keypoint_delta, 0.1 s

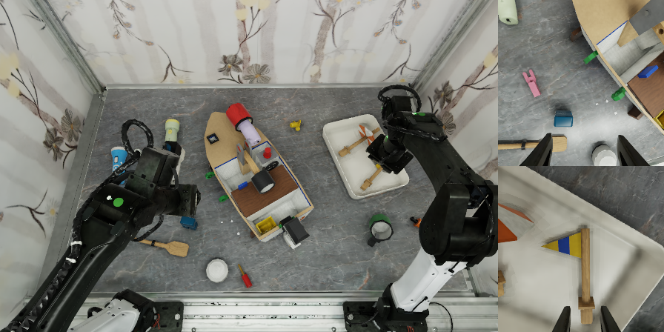R 384 778 392, 17 98 12, 69 -4 -72, 26. L -152 662 253, 24 88 41, 97 -18 -18, 61. Camera 858, 0 89 45, 100 0 0

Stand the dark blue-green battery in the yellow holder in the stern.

R500500500497500503503500497 L501522489485516486475503490
